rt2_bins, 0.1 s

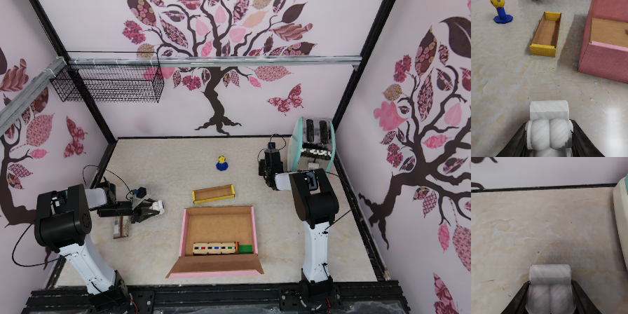R 538 -228 41, 81 -2 -58, -3 -100 -1, 41. L 325 252 38, 27 -84 -47, -95 -31 3, 41. Camera -143 -54 879, 65 -2 -76, -3 -100 0

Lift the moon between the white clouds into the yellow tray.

0 127 128 142 128 127 128 186 128 128 141 128 128 128 188
